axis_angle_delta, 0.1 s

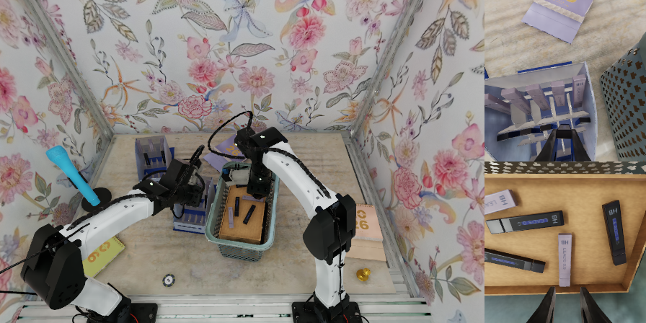R 311 -108 190, 4 2 -100, 98 -18 3, 24. L 349 100 138, 55 -24 -80, -35 -94 4, 13. Camera -123 -61 884, 63 0 -78, 0 -100 -1

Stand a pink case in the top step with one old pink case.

right position: -0.1 -0.1 0.0; rotation: -0.72 0.58 0.39 0.6; gripper: 2.4
left position: 0.1 0.0 0.4; rotation: -0.49 -0.78 0.39 0.7; gripper: 0.7
